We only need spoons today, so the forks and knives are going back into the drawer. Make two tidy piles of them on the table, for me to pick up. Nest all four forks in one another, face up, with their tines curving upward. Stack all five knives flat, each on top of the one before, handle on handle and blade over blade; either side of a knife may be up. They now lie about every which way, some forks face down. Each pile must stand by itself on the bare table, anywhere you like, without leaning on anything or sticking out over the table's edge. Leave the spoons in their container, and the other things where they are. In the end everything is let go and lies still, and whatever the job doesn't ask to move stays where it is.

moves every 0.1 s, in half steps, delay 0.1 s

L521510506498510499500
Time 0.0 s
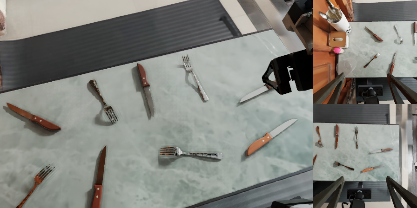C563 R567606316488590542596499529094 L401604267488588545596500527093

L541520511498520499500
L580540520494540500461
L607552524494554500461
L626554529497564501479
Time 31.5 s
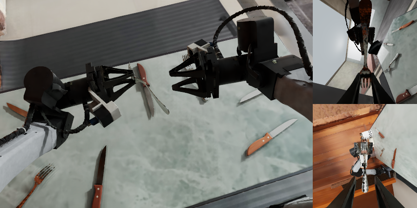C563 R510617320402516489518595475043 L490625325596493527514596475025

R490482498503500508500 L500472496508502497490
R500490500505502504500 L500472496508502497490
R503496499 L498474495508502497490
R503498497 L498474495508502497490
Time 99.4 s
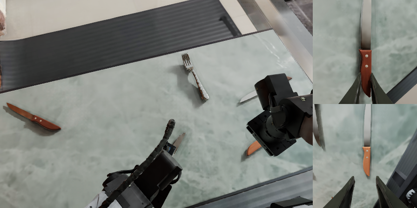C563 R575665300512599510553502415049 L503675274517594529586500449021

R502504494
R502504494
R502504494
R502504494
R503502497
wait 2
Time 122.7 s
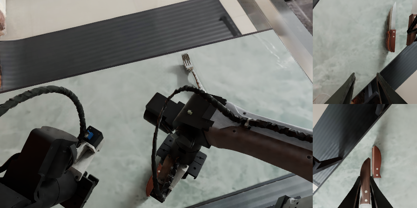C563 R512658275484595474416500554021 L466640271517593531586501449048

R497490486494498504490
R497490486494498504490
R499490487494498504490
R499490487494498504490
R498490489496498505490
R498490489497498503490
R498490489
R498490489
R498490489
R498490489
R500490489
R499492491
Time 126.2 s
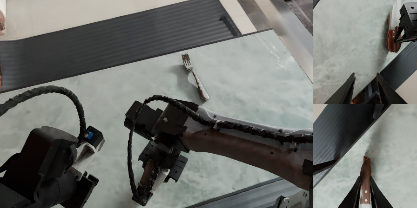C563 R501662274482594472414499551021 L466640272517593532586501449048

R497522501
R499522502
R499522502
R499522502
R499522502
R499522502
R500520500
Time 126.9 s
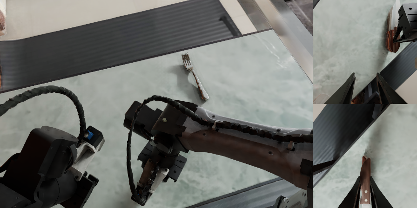C563 R501663274482594472414499551021 L466640272517593532586501449048

R502512501
R503506499
R503504499
R503504499
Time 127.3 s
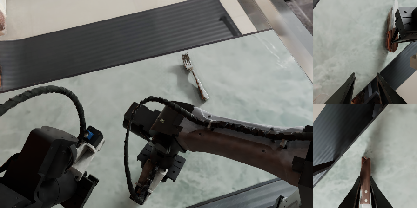C563 R500665274483594472415500552021 L466640272517593532586501449048

R503504499
R504504500
R504504500
R504504500
R505504498
R505504498
R503504499
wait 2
R502502501500500500529
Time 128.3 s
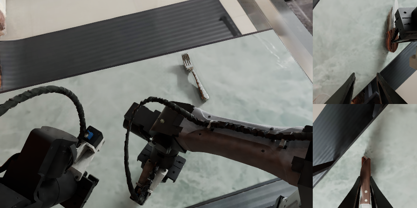C563 R501665274483594471415500552021 L466640272517593532586501449048

R502502501500500500529
R503502499500500500524
hold
hold
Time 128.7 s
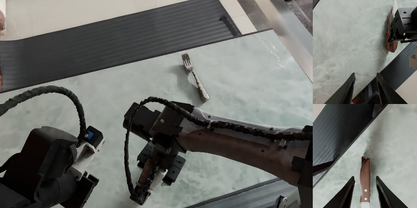C563 R501665274483594471415500552049 L466640272517593532586501449048

hold
R506478502
R509456505
R524414516500506500500
R537376527501512503500
R573368545500530504500
R603380554499544504500
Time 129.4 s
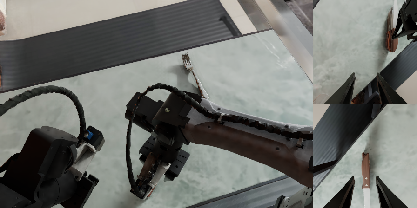C563 R503655277481594472418500557049 L466640272517593532586501449048

R623408553495552502500
R621426553494556500500
R603444539494548500500
R587454529494542500500
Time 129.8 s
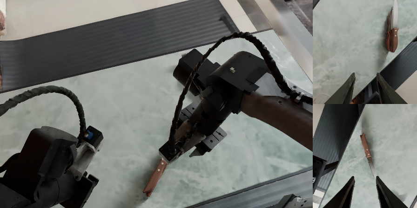C563 R520641289470593480438497578049 L466640272517593532586501449048

R564464518496530500500
R547468512497522501500
R526472504499512502500
R513476499501506503500
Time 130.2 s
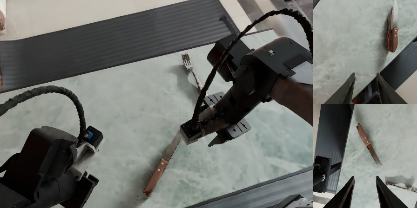C563 R530638294468593482452500588049 L466640272517593532586501449048

R503476497
R503478499
R503478499
R503478499
R503478499
R502478501
R502478501
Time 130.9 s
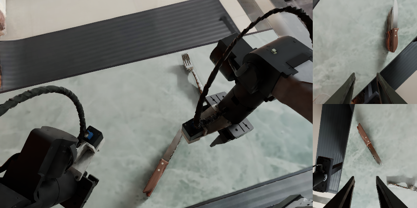C563 R531637293468593482453501588049 L466640272517593532586501449048

R502482501
R504486500
R504488500
R503488499
R502488501
R502488501
R502488501
R502488501
R502488501
R502490501
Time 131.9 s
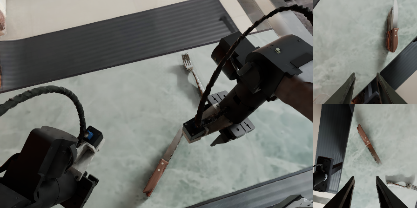C563 R531636293467593483453500588049 L466640272517593532586501449048

R502494501
hold
hold
hold
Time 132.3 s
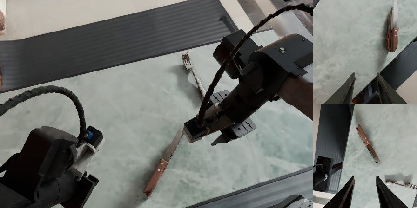C563 R531635293466593484453499589049 L466640272517593532586501449048

hold
hold
hold
hold
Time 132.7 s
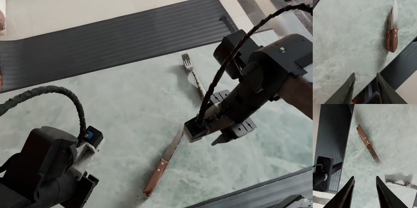C563 R531635293466593484454499589049 L466640272517593532586501449048

hold
hold
hold
hold
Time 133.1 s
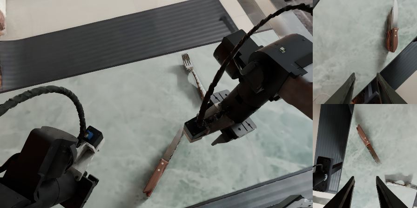C563 R531635293466593484454499589049 L466640272517593532586501449048

hold
hold
hold
hold
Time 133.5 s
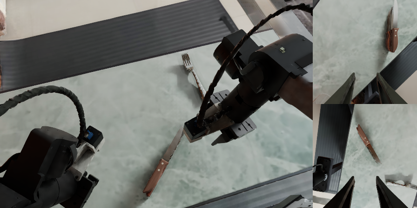C563 R531635293466593484454499589049 L466640272517593532586501449048

done
